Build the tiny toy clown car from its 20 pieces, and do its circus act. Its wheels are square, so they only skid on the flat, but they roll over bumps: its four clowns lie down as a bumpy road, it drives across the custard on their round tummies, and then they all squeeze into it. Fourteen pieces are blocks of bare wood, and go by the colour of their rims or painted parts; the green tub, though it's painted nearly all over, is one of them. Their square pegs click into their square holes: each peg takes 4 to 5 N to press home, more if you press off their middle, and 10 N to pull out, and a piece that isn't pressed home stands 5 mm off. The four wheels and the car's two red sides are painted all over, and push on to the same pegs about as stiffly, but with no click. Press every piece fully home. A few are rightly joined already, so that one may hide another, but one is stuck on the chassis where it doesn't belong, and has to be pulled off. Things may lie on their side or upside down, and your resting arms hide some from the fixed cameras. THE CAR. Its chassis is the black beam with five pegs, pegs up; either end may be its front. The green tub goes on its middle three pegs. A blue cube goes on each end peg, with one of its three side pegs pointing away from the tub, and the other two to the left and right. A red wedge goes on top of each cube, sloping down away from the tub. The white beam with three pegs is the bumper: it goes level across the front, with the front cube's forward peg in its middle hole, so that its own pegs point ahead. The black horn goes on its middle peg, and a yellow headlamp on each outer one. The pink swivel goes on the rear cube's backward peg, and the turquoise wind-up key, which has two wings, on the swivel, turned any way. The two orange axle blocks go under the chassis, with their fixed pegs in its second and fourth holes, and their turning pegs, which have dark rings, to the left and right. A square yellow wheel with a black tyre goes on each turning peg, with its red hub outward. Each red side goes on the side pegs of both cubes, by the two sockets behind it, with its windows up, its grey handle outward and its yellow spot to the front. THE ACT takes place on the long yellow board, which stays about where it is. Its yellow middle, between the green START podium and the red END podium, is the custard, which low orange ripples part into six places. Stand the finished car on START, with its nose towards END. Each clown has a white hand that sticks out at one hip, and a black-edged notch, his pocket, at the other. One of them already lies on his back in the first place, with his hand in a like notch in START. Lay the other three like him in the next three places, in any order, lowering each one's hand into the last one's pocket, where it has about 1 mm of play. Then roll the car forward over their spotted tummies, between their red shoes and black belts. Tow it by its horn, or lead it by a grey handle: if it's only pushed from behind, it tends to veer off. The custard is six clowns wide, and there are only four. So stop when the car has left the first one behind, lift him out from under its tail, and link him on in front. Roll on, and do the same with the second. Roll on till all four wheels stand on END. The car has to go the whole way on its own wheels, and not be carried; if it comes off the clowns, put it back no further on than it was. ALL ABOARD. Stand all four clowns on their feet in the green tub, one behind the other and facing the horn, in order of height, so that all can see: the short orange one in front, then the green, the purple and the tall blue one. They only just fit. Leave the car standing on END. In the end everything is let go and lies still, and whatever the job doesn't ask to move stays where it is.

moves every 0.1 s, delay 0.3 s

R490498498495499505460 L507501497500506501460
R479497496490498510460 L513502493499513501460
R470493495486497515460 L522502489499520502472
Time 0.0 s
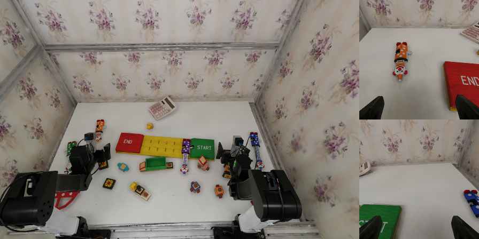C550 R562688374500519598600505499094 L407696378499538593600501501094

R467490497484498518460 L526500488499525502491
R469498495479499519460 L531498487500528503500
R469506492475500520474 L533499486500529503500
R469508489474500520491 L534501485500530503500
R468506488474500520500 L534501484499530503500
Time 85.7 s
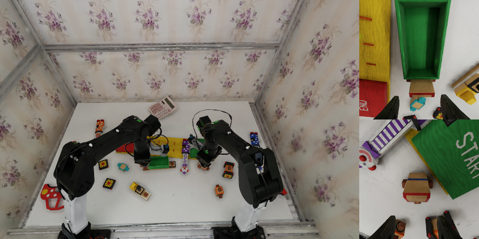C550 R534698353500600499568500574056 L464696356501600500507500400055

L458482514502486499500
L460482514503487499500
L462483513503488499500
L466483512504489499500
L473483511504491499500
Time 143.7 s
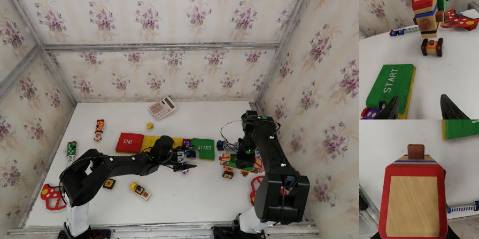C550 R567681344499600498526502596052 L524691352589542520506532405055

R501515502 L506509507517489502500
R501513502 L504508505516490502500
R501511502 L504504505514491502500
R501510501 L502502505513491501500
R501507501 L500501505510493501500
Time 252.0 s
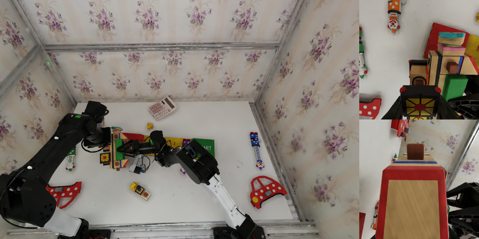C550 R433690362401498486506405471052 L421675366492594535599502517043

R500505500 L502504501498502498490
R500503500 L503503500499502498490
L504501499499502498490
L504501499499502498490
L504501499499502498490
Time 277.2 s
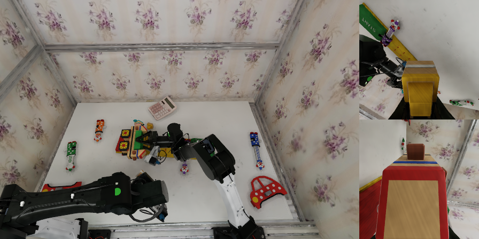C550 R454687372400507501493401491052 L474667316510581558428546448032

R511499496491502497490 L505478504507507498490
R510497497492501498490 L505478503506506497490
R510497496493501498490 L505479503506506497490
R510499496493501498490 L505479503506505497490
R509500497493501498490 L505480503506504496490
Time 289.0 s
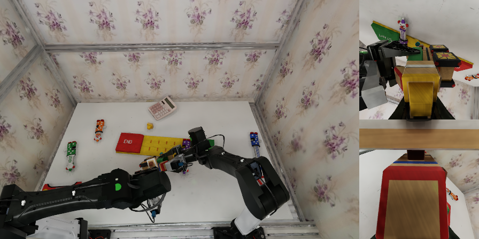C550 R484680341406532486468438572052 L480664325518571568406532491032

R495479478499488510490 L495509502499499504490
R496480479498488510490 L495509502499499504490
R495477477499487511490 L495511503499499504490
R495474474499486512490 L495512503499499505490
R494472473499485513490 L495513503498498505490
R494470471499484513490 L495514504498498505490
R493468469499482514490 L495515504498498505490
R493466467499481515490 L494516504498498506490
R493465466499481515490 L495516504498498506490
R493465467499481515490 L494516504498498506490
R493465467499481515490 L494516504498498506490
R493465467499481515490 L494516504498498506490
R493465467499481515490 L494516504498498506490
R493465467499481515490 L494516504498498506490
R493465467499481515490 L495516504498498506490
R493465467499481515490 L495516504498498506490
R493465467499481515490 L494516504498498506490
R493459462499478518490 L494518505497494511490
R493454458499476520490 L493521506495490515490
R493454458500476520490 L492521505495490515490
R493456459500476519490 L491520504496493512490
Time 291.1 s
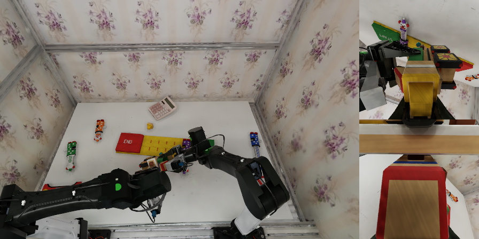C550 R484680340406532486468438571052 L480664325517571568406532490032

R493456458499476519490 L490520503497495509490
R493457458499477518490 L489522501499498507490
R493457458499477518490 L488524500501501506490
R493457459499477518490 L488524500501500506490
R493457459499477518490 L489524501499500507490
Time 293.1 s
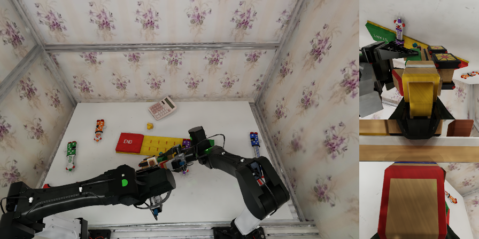C550 R484679340406530485469437571052 L480663326512573568405527487032

R494459459500477517490 L491524502497498508490
R494459459500477517490 L491523502497498508490
R494459459500477518490 L491523502497498508490
R494459459500477518490 L490523502497498508490
R494459459500477518490 L490523502497498508490
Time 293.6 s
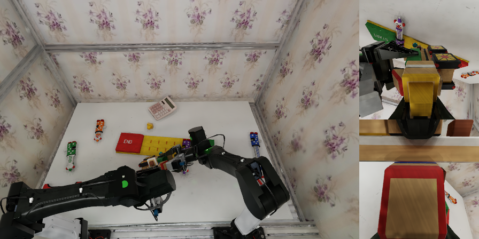C550 R484679340406530485469437571052 L480663326512573568405528487032

R494459459500477518490 L491523502497498508490
R494466465500481514490 L491519503498498507490
R495473471500485511490 L492515503498498505490
R496480479500489508490 L495511502499499504490
R498487486499493505490 L497507501499499503490
R499494492499496502490 L498503501500500501490
R500501499499500499490 L500499500500500500490
R499501498 L500500500500500500515
R499501498 L500500500500500500515
R499501497 L500500500500500500513
R499500497
R498501497
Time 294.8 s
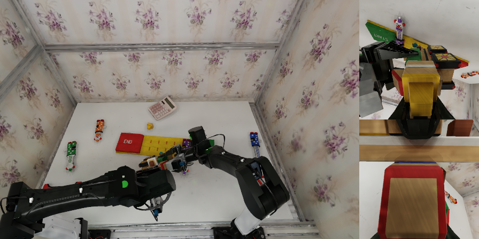C550 R484679340406530485468437571052 L480663326512573568405528487038

R498500497
R498500497
R499500497
R500506503
R500511508
R500516512 L500497497
R502520514 L499493493
R508514514502504500490 L498484485
R512506513506509500490 L496477478
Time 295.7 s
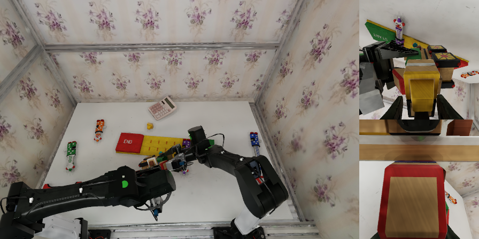C550 R484680341406530484468437571052 L480663326511573568405527487045

R516501514510513500490 L493471472500498499500
R519501514511516498490 L487470471499496500500
R515498514510515498490 L485478478499495501500
R516497518511517498490 L480489492497489498510
R518498521512520498490 L475498503495484494510
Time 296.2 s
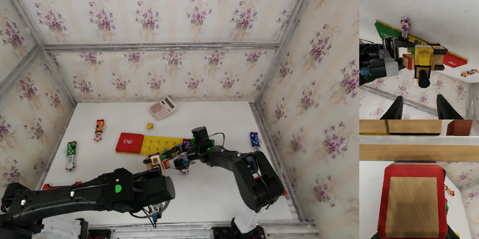C550 R489685347405532494474434570052 L481653318515572568406532487045

R522500523513523497490 L475500511494480490506
R524498525514525497490 L476499513493480485500
R524495527516525498490 L477500512493480483500
R524493528516525498490 L478503511492481482500
R522493527515523499490 L482506512492481482500
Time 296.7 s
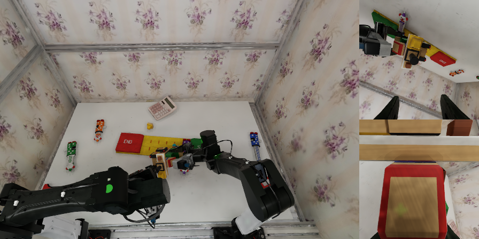C550 R494685351407534514483427566052 L475650318509574567411537472055

R520491525514521499490 L485509513492482481500
R517491522513518500490 L488509513492482481500
R515490519512516500490 L489508513492482480500
R513489516510514501490 L490506514492482479500
R512489514509513501490 L490508514493483479500
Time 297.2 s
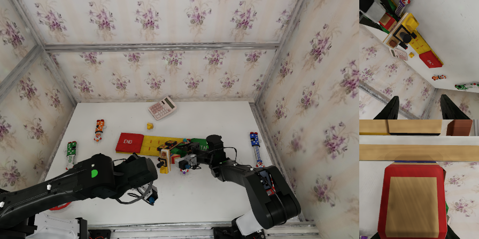C550 R501686358414534539494419558052 L465650326506577564434551445055

R510489512508511501490 L491508515493483479500
R509489510507509502490 L493508516493483479500
R507490508507508502490 L495509518494483478500
R507490507506507502490 L497511519494484478500
R506490506506507502490 L498512520495484478500
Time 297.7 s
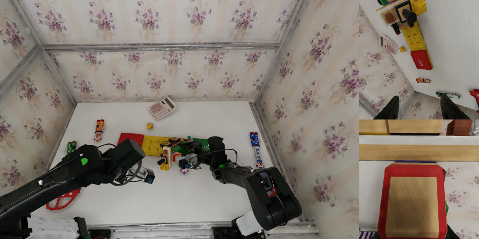C550 R503686361418533546497416554052 L458652333507580560460557429055

R506490506506506502490 L500511523495484477500
R506490507506506502490 L503513526496484476500
R506490506505506502490 L504514529497484476500
R506490506505506502490 L509519533498485477500
R505490506505506502490 L512522537498485477500
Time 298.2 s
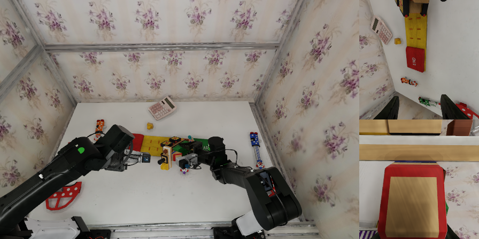C550 R503686361418533547497416554052 L453656342509582556493557418055

R505491506505506502490 L514519530499490482500
R505490506505506502490 L516518531500491482500
R505490506505506502490 L517518533501491482500
R505490506505506502490 L515519534501490483500
R505490506505506502490 L514523537501489483500
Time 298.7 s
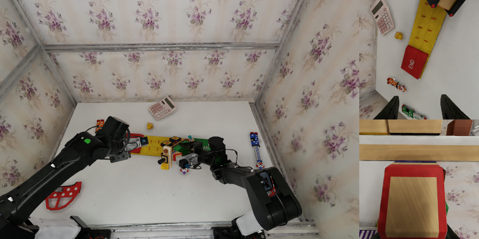C550 R504686361418533547497416554052 L451664355514582556524552418055

R505490506505506502490 L515523538501489482500
R504491505505505501490 L514520536502490482500
R503493504505504501490 L514521538502489482500
R502495503503502501490 L515521538502489482500
R501497502 L514520537502490482500
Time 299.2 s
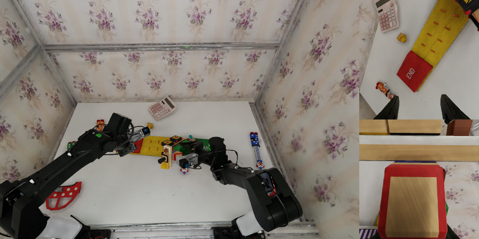C550 R504685362419532550499415553052 L453673367517581557543546422055

R500498502 L513521538502489482500
R500498501 L513521539502488482500
R500498501 L513519536502489483500
R500498501 L513518538502489482500
R500498501 L514514542503488481500
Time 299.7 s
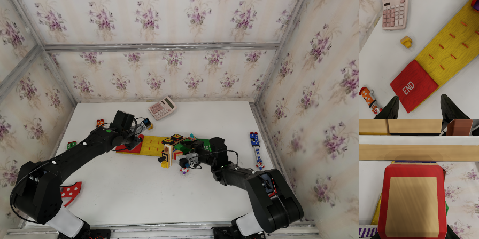C550 R505684362420530552501414551052 L455683380520578559562536431055

R500498501 L514509542505489482500
R500498501 L514509544505489482500
R500498501 L514511544505488482500
L513509542504489483500
L512509538504490484500
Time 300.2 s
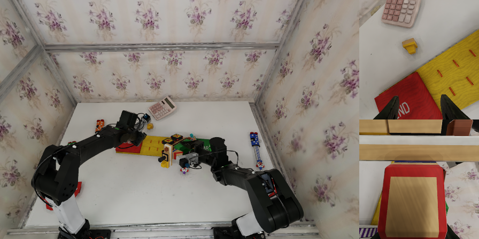C550 R505684362420530552501414551052 L456695392521577560578524442055

L511507533504492485500
L511504530504493486500
L510501524504495489500
L510500521504497491500
L509499518504498492500
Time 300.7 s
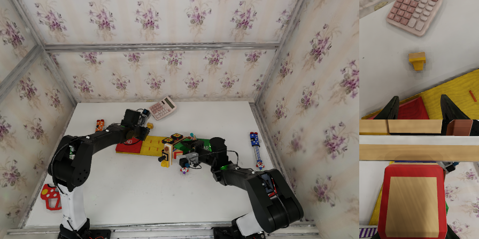C550 R505684363420529553501413550052 L458703405523574563589511455055

L509500518504498493500
L507502516503498493500
L507501514503499494500
L507501513503500495500
L507501513503501496500
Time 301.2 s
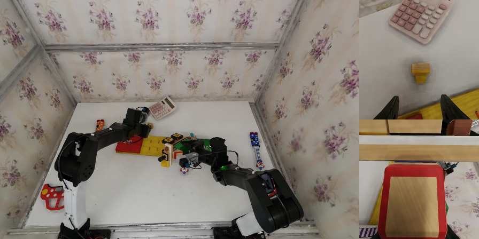C550 R505684363420529553501413550052 L459704410524572565591506460055

L508501514503501496500
L507501512503501496500
L506500509503501497500
L506498508503501497500
L506497508503502497500
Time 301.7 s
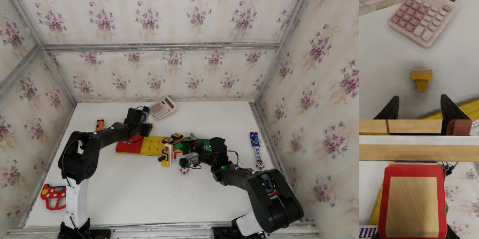C550 R505684363420529553501413550052 L460706412524572565592504462055

L506497508503502497500
L506498507503502497500
L505499506503502497500
L505499506503502498500
L505499506503502498500
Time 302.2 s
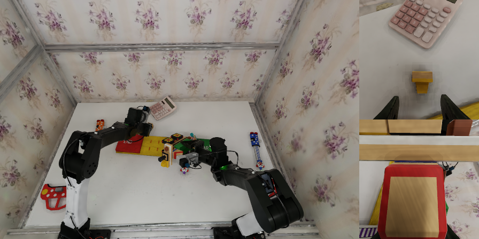C550 R505684363420529553501413550052 L460706413524572565593503462055

L505500506503502498500
L505500506503502498500
L505499506503502498500
L505500505503502498500
L505500505502502498500
L505500505502502498500
L505500505502502498500
L505500505502502498500
L505500505502502498500
L504500505502501498500
L503498505502501498500
L502497504
L501496503
L501497502
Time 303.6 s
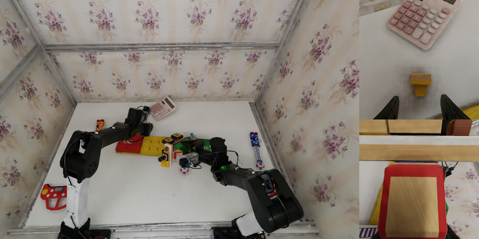C550 R505684363420529553501413550052 L461707413526571566592502461055

L501498502
L501498502
L501498502
L505503505
L509508508501502500500
L509513510
L509517509
L508514508
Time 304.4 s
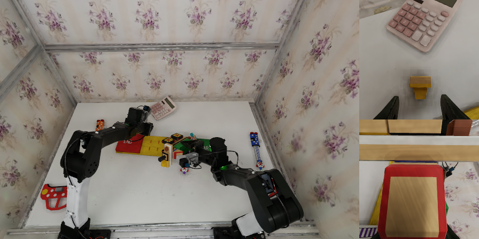C550 R505684363420529553501413550052 L462706415526570566592502461055

L508510508
L507506507
L507504506
L506502503
L505501501
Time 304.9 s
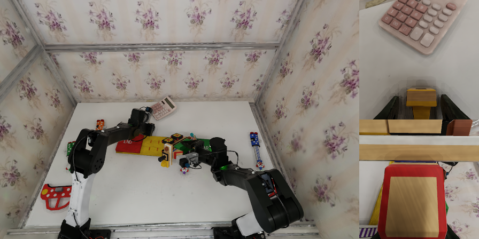C550 R505684363420529553501413550052 L463713419526571566592502461055

L504500499
L504500499
L504500499501501500460
L505500499501501500460
L504501499501501500464
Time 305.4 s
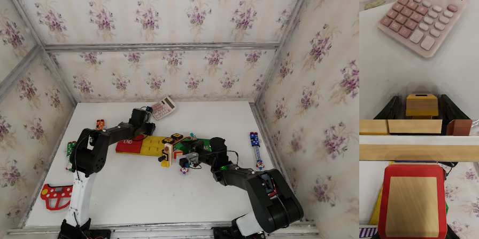C550 R505684363420529553501413550052 L464714420527570566592502461055

L504502498500501500469
L503502498500501500469
L503502498500501500469
L504502497
L504502497
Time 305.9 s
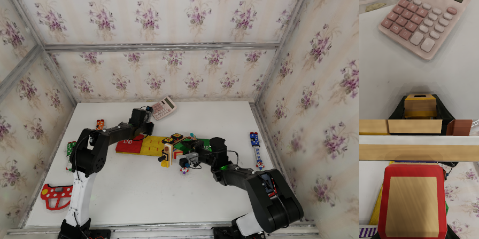C550 R505684363420529553501413550052 L464713420527569567592502461032

L504502497
L503502497
L503499497
L502497497
L502484497
L502472497
L503460489498501500490
L505447482499502500490
L506444480500502499490
L508445473499503498490
L507455465497503499490
L505465457493502499490
L505470452492502500490
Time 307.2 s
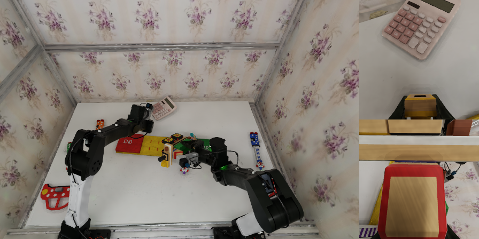C550 R505684363420529553501413550052 L465703417528571565591502460032

L505471451492502499490
L504470451492502499490
L504470451492502499490
L503470451492502499490
L503472450492502500490
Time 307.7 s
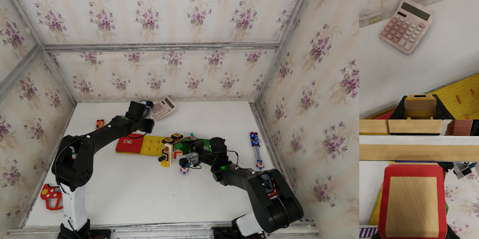C550 R505684363420529553501413550052 L468690405531573561590498456032

L502473449491502500490
L501474449491502500490
L500474449491502500490
L500474449491502500490
L501474449491502500490
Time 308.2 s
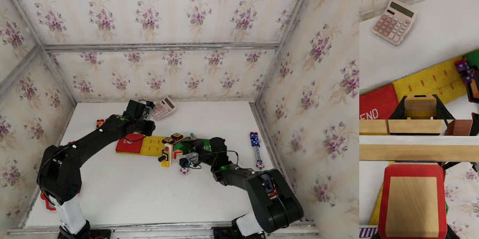C550 R505684363420529553501413550052 L472678390535575556588494453032

L501472449491502500490
L503472449490503500490
L504470450490503499490
L505472449490503499490
L506480446487504500490
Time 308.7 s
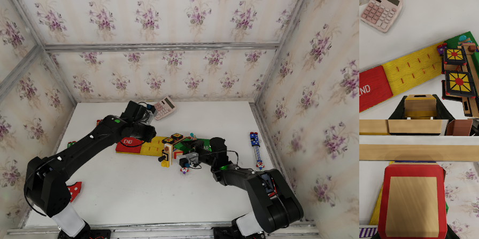C550 R505684363420529553501413550052 L475670374537580547586489450032

L508486445484504501490
L508491448483504501490
L507496454484504502490
L505502461485503503490
L504505468486503503490
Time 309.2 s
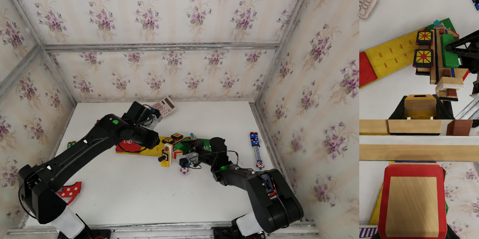C550 R505684363420529553501413550052 L482662356541585533582481446032

L501506476489501503490
L502506484491501503490
L503505489493501502490
L505504492494501502490
L503504492495501502490
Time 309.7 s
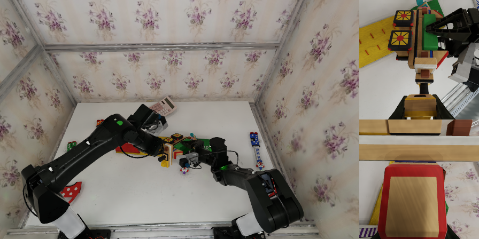C550 R505684363420529553501413550052 L485662348542589521580475445032

L501502494496500501490
L500501496496500501490
L499501499497499501490
L499501499
L498501496
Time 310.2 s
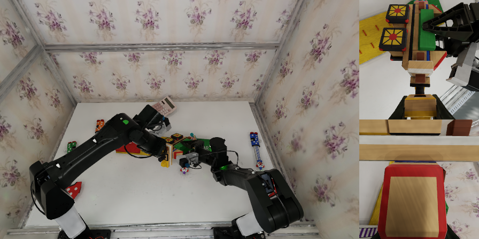C550 R505684363420529553501413550052 L488665348541590517580474446032

L497499495
L497497495
L497497495
L497497495
L497498495
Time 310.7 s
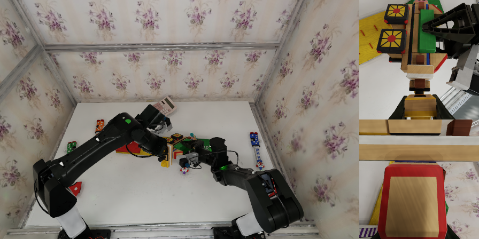C550 R505684363420529553501413550052 L489665348541590516580473446032

L497498495
L497499495
L496500495
L496500495
L496500495
L496500495
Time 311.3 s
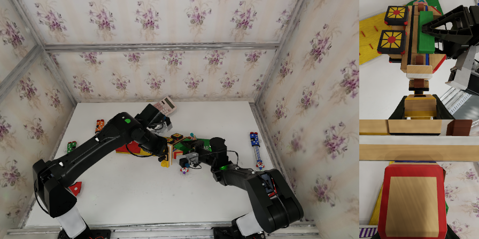C550 R505684363420529553501413550052 L489665348541590516580473446032

L496500495
L496500495
L497500496
L498499497
L499498498
L500498499
L500498499
L500498499
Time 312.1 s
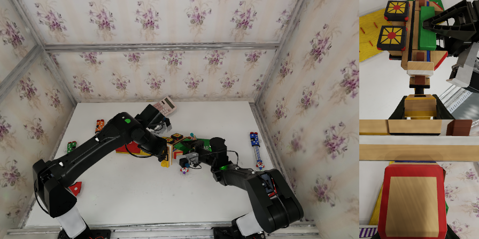C550 R505684363420529553501413550052 L488665347540590515580473447032

L500498499
L500498499
L500498499
L500498499
L500498499
L501500501
L501502502500502499490
L502504503500502498490
L503506504500503497490
L502506505501502498490
L501507505
L500507503
L500507502
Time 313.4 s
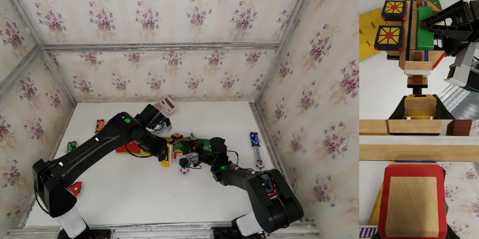C550 R505684363420529553501413550052 L489665347542590514579471446032

L499507502
L499506502
L499506502
L499506502
L499506502
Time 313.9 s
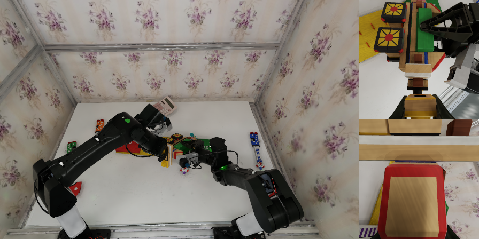C550 R505684363420529553501413550052 L489665348543589514579471446032

L499506502
L499506502
L499504502
L500502502
hold
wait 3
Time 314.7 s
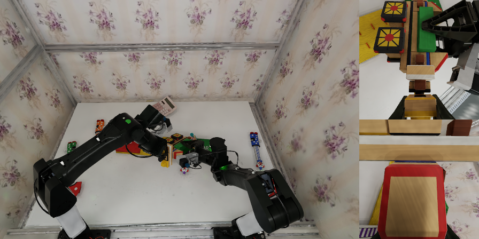C550 R505684363420529553501413550052 L489667348542590514579471445032

L499500501
hold
R497500498500499500490
R493500495500498500490
R492500494500497500490
R491500493500497500490
R491500494500497500490
R490500493500497500490
R489500491500496500490
R488500490500495500490 L501498502
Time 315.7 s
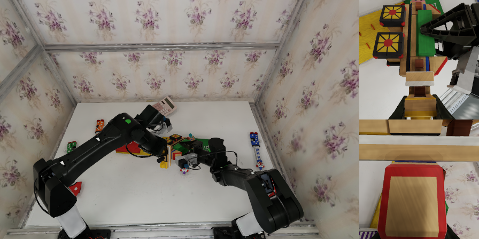C550 R503684362419529551500413550052 L489667348542590513578471445032

R489499491500495501490 L503498502
R491499492500495500490 L504497503
R491496490502493501490 L507496507503500497490
R489493488503491502490 L510496511505499496490
R486489484505488503490 L512495515507499495490
